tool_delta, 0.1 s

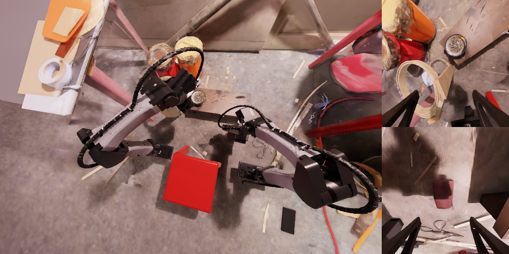R 223 727 99, 0 100 1, 24 -1 97, 87. L -97 516 255, 2 90 45, 60 34 -72, 93. Camera 730, -10 98 19, 99 11 0

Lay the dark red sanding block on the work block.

R498496500502499500499 L500500500500500500500
